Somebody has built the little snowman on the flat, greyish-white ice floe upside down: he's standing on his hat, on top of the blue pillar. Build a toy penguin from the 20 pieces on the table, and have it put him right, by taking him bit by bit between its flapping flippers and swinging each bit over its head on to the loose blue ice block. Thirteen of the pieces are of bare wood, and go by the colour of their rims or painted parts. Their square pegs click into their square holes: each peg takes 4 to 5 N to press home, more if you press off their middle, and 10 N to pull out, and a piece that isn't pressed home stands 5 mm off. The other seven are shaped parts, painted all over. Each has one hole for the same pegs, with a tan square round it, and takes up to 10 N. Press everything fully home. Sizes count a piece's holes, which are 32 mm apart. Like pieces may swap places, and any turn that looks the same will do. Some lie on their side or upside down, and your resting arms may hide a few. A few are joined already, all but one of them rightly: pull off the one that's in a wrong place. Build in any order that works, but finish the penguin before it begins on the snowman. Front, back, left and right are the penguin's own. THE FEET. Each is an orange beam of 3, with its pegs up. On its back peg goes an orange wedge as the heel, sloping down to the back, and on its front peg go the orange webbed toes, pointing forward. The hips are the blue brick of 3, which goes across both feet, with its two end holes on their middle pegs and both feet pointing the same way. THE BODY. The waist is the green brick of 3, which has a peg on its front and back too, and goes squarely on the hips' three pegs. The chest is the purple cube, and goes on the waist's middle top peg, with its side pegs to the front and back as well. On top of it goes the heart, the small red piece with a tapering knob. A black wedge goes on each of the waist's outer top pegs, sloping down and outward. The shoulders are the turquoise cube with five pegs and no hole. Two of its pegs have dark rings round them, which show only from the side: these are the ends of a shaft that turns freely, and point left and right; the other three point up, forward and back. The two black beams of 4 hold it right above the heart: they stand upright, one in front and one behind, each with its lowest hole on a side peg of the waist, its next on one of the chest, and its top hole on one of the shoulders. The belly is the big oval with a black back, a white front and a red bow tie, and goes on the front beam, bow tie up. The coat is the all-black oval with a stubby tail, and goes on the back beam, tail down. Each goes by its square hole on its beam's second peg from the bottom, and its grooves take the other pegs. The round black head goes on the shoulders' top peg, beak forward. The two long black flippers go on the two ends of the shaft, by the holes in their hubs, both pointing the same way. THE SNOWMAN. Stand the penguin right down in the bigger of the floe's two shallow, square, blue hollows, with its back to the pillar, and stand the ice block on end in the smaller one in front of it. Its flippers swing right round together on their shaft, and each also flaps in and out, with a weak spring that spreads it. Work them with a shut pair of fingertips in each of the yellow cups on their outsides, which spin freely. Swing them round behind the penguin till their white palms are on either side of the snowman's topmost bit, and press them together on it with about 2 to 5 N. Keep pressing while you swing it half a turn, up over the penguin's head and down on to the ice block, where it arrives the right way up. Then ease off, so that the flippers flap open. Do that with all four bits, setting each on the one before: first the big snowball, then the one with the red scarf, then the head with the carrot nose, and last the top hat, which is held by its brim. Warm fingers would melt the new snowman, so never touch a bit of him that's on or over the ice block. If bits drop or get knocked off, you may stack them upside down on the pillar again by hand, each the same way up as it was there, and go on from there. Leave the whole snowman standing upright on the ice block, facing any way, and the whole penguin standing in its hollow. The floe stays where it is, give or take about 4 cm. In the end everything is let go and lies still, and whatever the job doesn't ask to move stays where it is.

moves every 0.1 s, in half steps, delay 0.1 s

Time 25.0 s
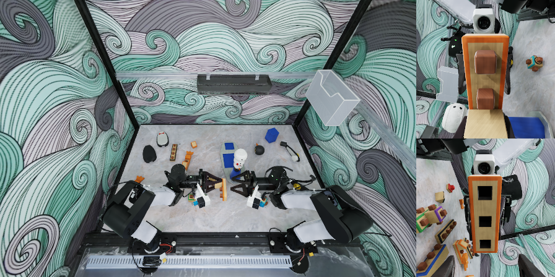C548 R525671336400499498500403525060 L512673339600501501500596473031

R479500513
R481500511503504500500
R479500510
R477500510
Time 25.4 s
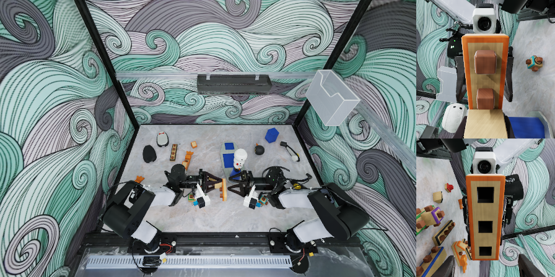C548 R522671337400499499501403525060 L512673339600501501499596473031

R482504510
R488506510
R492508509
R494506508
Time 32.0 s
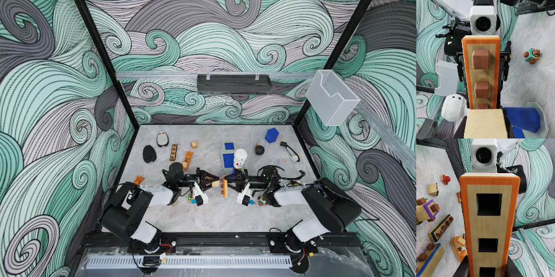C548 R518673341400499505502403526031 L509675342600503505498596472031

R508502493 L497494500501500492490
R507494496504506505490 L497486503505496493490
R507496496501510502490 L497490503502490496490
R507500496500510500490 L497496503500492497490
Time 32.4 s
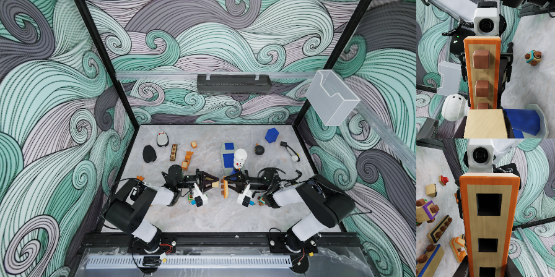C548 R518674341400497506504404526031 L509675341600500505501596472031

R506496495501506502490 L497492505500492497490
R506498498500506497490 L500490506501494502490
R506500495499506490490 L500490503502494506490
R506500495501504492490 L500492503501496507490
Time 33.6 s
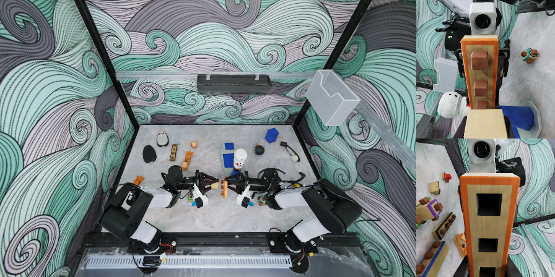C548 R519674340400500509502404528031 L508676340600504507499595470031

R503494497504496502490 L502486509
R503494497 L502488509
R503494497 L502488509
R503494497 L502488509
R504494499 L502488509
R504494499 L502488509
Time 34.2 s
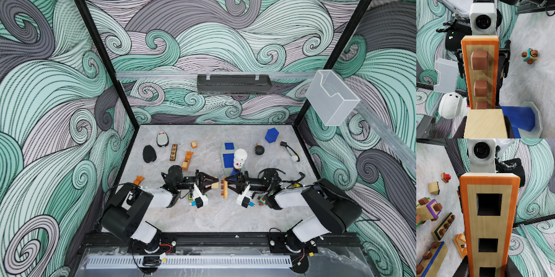C548 R519674340400500508502404528031 L509676340600503507499596470031

R503494500 L501490507
R502494499 L500494506
R503496500 L500494506
R503496500 L500494506
R503496500 L500494506
R503496500 L500494506
R503496500 L500494506
R503496500 L500494506
R503496500 L500494506
R502496499 L500496506
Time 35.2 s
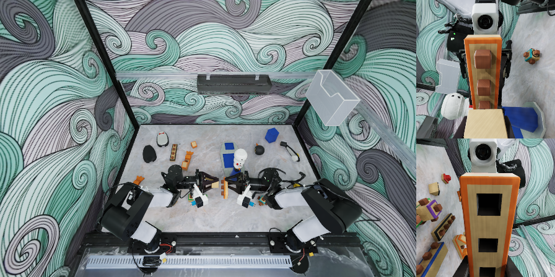C548 R519674340400500508502404528031 L509675341600502507500596472031

L500496506
L500496506
R506494495504498502490 L496494501502502499490
R511492491504496502490 L490492498502504499490
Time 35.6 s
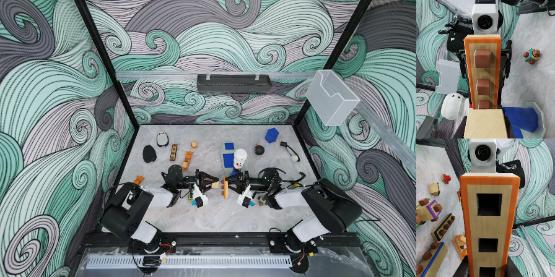C548 R519674340400500507502404527031 L509675341600502507500596472031

R514492488504494502490 L489490494502506499490
R514492483504492502490 L488490489503508497490
R516492478504492502490 L487488485503510497490
R517494477503492500490 L486488483503510497490
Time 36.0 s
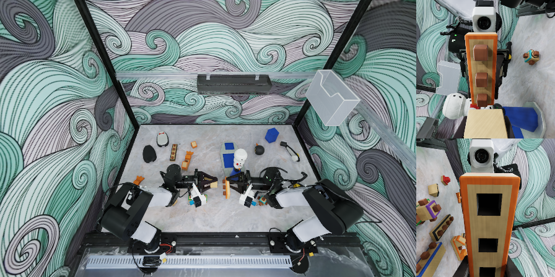C548 R520673340400499505503403526031 L507674341600502505500596472031

R514498480503492500490 L488488486503508497490
R510504484 L492492488
R507510486 L495496491
R504510489 L496496493
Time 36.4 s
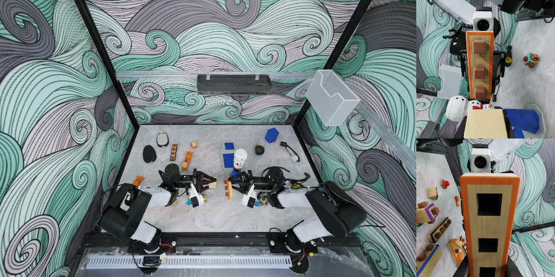C548 R522671338400497501503403523031 L506673339600501501500596473031

R503510492 L498498494
R503510492 L496498495
R503510492 L496498495
R505510493 L496498495
R505510493 L496498495
R505510493 L496498495
R505510493 L497500497
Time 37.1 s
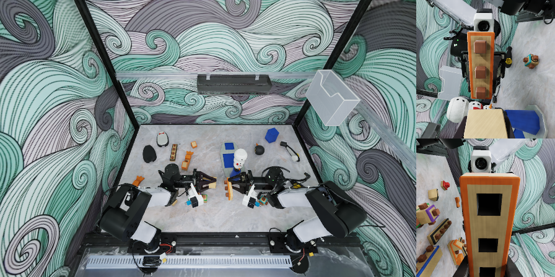C548 R522671338400497501503403523031 L506673339600500500500596473031

R505510493 L497502497
R503508495 L499504498
R502504496
L500504497
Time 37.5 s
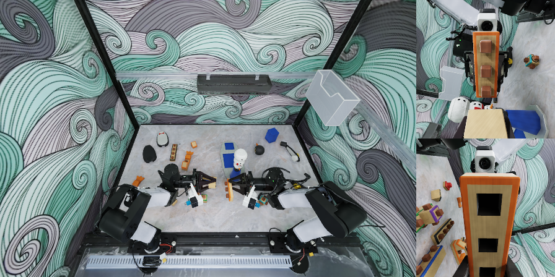C548 R522672337400498501502403524031 L506672339600500500500596474031

L500504497
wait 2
R503498500496504498490 L499504498497498503490
R507498502493506498490 L496504498493496504490
R517502504483512496490 L492506499485490507490
R523510509474518494490 L489514502475486511490
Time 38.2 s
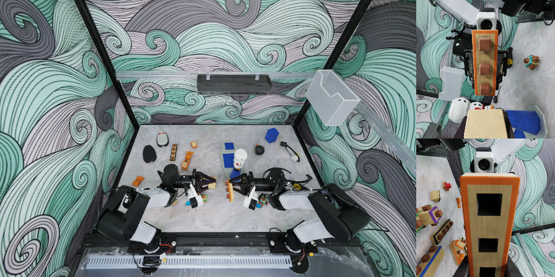C548 R523671336400498501502403524031 L505672338600500500500596473031

R532514512461524492490 L484522506463480516490
R537514515453530488490 L479532510455476521490
R541520517447534488490 L477538510447474525490
R543526519441534487490 L475544508444472527490
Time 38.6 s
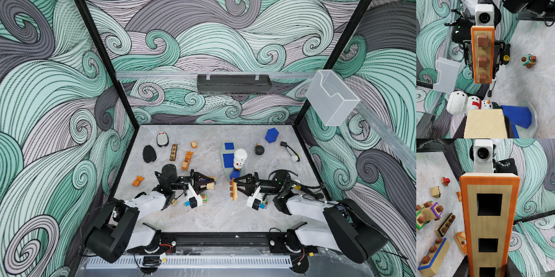C548 R527669336400500509503405531031 L503671337600504506498594465031

R544538520434536485490 L475544508444472530490
R544544520432536485490 L474540509445472532490
R546542516433536487490 L474536509448472532490
R546538516434538488490 L472536508449472533490
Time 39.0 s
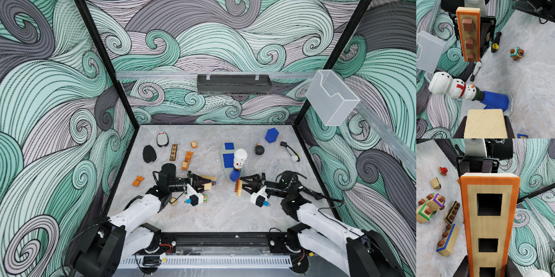C548 R535669338404508527507414551031 L499674337596520517493582443031

R547532518436538490490 L471538504449472536490
R547522518438538490490 L470536502452472536490
R548520516440538491490 L469534498453472538490
R547518512442538492490 L468534496455474539490
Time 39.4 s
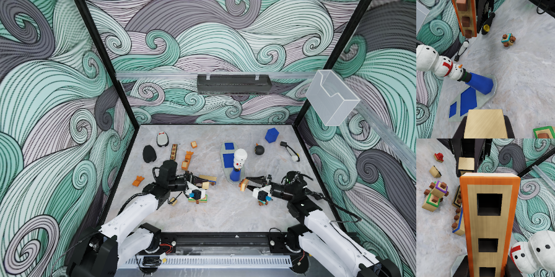C548 R543671340411520541515428568031 L495677339589538524491567426031

R549522508444540493490 L468532493457476539490
R551518506444540493490 L469532492459476541490
R552514508447540493490 L468536491459478544490
R552512508448540495490 L467536489460478545490
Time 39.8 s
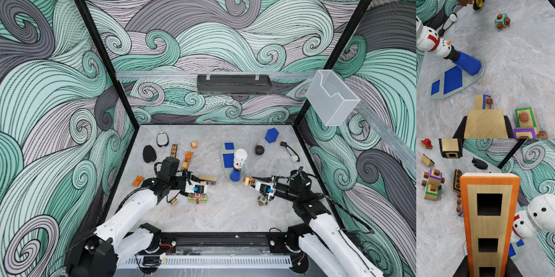C548 R550673341420533551527444579031 L492680339578557526491550414031

R551512504449540496490 L464532489464478547490
R551512501451542495490 L463530487465478549490
R551508501451542495490 L461528489467480550490
R552508502454542495490 L460526487468480552490
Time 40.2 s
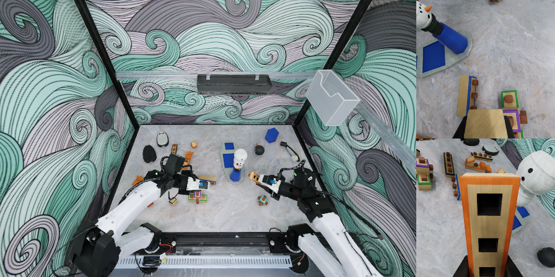C548 R557674342432547556541461582031 L488682339561576522492534406031

R554510504454544495490 L458526486471482552490
R554514501454544495490 L457524484472484553490
R554510501454544495490 L456524485473484555490
R554506501456544495490 L456522485475486556490
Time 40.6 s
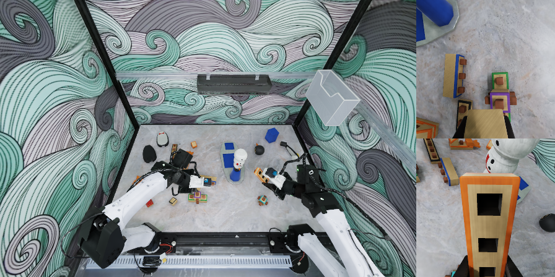C548 R565675343445560558557476579031 L484685338540590516494520402031

R554506501456544495490 L454520487477488557490
R554506498458544494490 L453518485477490557490
R555506500459544493490 L453516485479492555490
R555504500459544493490 L454516484482494555490
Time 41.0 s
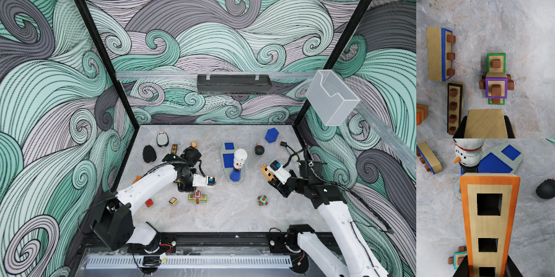C548 R573675344459573555572488569031 L481688339517598509496509401031

R557504498459546493490 L462524483485496544490
R557502498461546492490 L467532483488498535490
R557502496461546492490 L473534487491498523490
R557502496462546490490 L478536487492500518490
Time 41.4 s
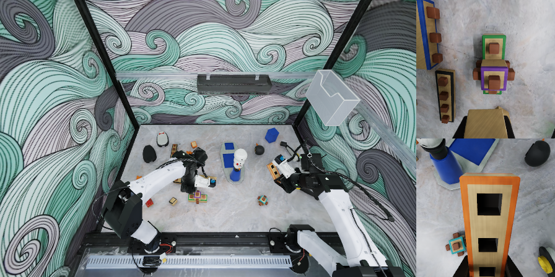C548 R581676345474584548585496553031 L477691338499600504498504400031

R542502493472534492490 L485528486493502514490
R536502493475532493490 L492518491495502510490
R535498491478530493490 L495510494495504507490
R536494498478528493490 L493508492495504507490
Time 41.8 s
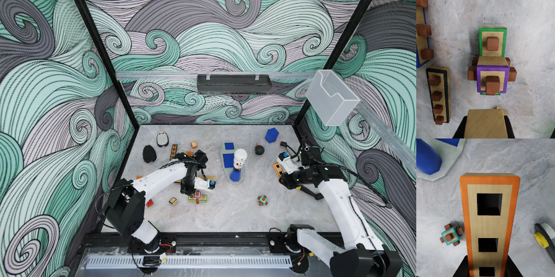C548 R587677345484591538592500539031 L476694338496600503499503400031

R528494499482522494490 L492508491494504508490
R523496496485520495490 L491508489494504508490
R522496494485518495490 L491508489494504508490
R523496496485518495490 L491508489494504508490
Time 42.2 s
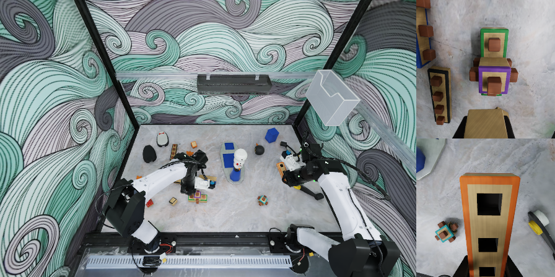C548 R591677345490594532596500529031 L476694338496600503500503400031

R523496499485518495490 L491508489494504508490
R520496496486516496490 L491508489494504508490
R519494494488516495490 L492508488494504508490
R515494495490512495490 L492506488494504505490
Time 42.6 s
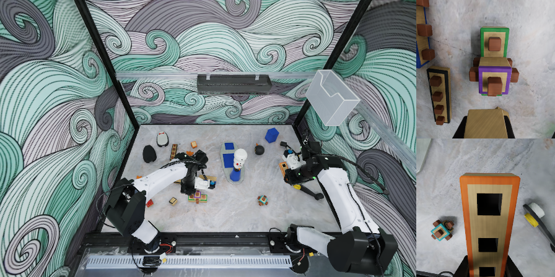C548 R593677345494596528597499522031 L476695338495600503499503400031

R510494496492508497490 L494502490495502504490
R506494498494506500490 L493500492
R504494499496504498490 L493500492
R504494499 L493500492
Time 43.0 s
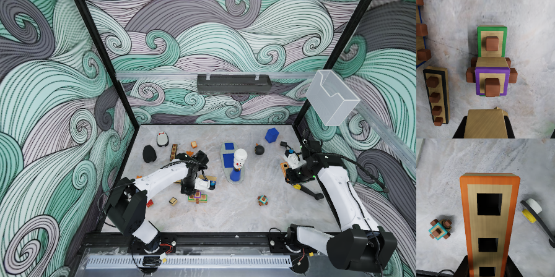C548 R594677345496597526598499520031 L476695338494600502499502400031

R503494497 L493500492
R503494497 L495500494
R503494497 L495500494
R503494497 L495498494
R503494497 L495500494
R502494499 L496500495
L496498495
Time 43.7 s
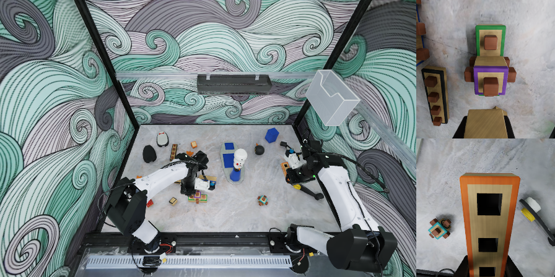C548 R595677345497597525598498519031 L476695337493600502499502400031

L496498495
L496498495
L496498495
L497498497
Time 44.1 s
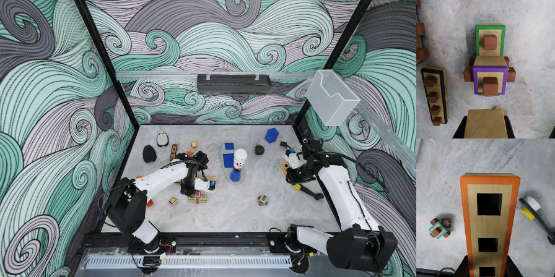C548 R595676345497597525598498518031 L476695337493600502499502400031

hold
hold
hold
hold
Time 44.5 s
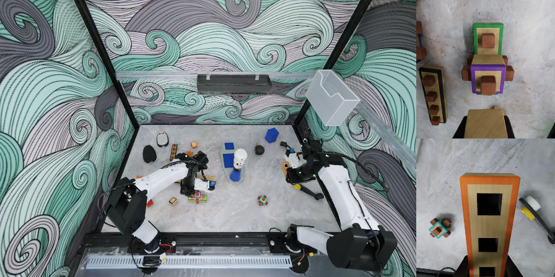C548 R595676345497597524598499518031 L475695337492600501499501400031

L502504499498502501490
L504510499498504501490
L506516498
L506520498497506500490
L504518499
L507518502
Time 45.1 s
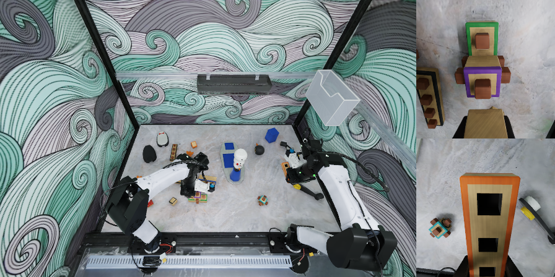C548 R595676345497597524598499518031 L475697336491600499497499400031

L508518503
L510518505
L510520505
L510514505
